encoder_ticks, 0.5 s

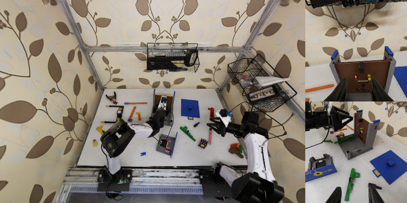R joints -26 59 52 -58 -62 -61, 245 -259 241, 57 70 -43, 78 -63 -1, 37. L joints -47 105 55 45 -39 3, 420 14 209, 99 -14 -9, -15 -98 -11, 36. Camera -127 70 889, 63 1 -78, 1 -100 -1
1757,2719,2640,1392,1347,1350,37,1508,3247,2676,2557,1606,2085,36

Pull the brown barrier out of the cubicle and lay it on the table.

1757,2719,2640,1392,1347,1350,37,1503,3328,2622,2760,1610,2054,35
